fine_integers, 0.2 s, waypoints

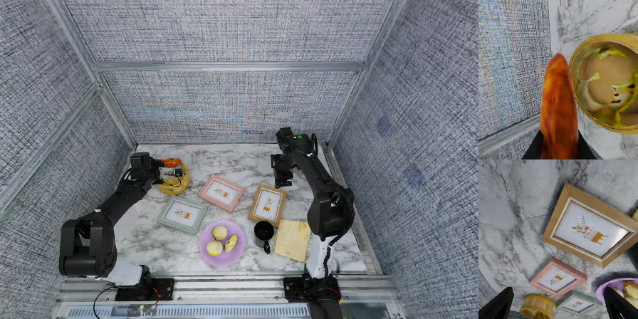R 388 -202 176, 15 16 -98, -99 -5 -16, 95. L 448 299 177, 82 -5 -56, -56 4 -83, 23. Camera -129 -41 896, 65 0 -76, -1 -100 0
38791,-20206,17643,-21341,19948,3,9459,44809,29946,17655,-15900,16931,-8879,2311

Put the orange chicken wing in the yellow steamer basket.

38792,-20211,17642,-21229,19930,43,9452,43881,31166,15847,-16546,17183,-8092,818
